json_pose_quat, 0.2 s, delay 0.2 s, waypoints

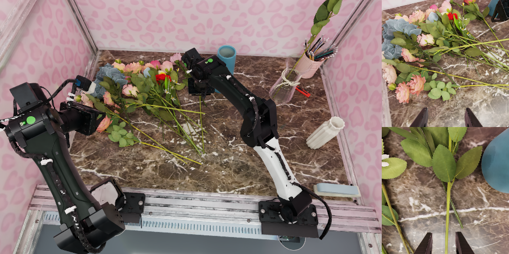R 448 28 82, 32 5 -95, 12 -99 -2, 27. L 210 333 278, 65 -25 -72, -34 -94 1, 41. Camera -122 28 871, 46 3 -89, 6 -100 0
{"right": {"position": [0.448, 0.028, 0.082], "rotation": [0.018, -0.985, -0.056, -0.164], "gripper": 0.027}, "left": {"position": [0.210, 0.333, 0.278], "rotation": [0.071, 0.913, -0.158, 0.368], "gripper": 0.041}}

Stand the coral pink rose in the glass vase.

{"right": {"position": [0.438, 0.024, 0.066], "rotation": [0.003, -0.989, -0.055, -0.139], "gripper": 0.025}, "left": {"rotation": [0.069, 0.913, -0.160, 0.369], "gripper": 0.040}}
